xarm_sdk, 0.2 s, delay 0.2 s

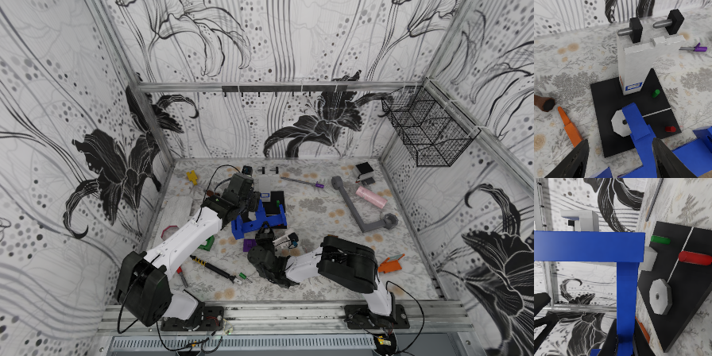R 290 62 108, 99 2 -12, -12 -18 -98, 12. L 359 126 207, 69 -19 -70, -27 -96 0, 57. Camera -129 58 895, 64 0 -77, -1 -100 -1
right.set_servo_cartesian([289.6, 61.9, 107.7, -97.3, -10.3, -87.5])
right.set_gripper_position(111)
left.set_servo_cartesian([359.4, 126.1, 206.9, 179.9, -45.4, -15.3])
left.set_gripper_position(513)

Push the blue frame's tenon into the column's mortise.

right.set_servo_cartesian([301.2, 43.1, 75.5, -90.1, -0.3, -96.6])
right.set_gripper_position(0)
left.set_servo_cartesian([359.3, 126.1, 206.9, 179.9, -45.4, -15.3])
left.set_gripper_position(515)
